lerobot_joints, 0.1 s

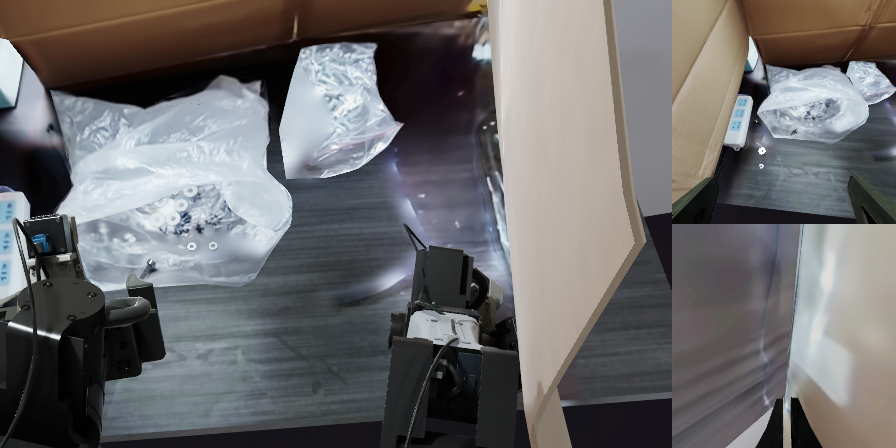R joints -18 98 39 -19 47 -24, 223 -351 24, -8 -74 -67, 4 -68 74, 7. L joints -23 53 64 -48 -20 -12, 278 93 305, 83 1 -56, 0 -100 -3, 92. Camera -93 -66 1059, 47 -8 -88, -18 -98 0
{"right_j1.pos": -18.0, "right_j2.pos": 97.6, "right_j3.pos": 39.0, "right_j4.pos": -19.1, "right_j5.pos": 46.5, "right_j6.pos": -23.6, "right_grip.pos": 8, "left_j1.pos": -23.2, "left_j2.pos": 53.3, "left_j3.pos": 64.4, "left_j4.pos": -47.6, "left_j5.pos": -19.8, "left_j6.pos": -11.8, "left_grip.pos": 100}

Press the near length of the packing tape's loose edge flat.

{"right_j1.pos": -16.2, "right_j2.pos": 96.2, "right_j3.pos": 42.1, "right_j4.pos": -21.7, "right_j5.pos": 45.7, "right_j6.pos": -20.0, "right_grip.pos": 8, "left_j1.pos": -23.2, "left_j2.pos": 53.3, "left_j3.pos": 64.4, "left_j4.pos": -47.6, "left_j5.pos": -19.8, "left_j6.pos": -11.8, "left_grip.pos": 100}
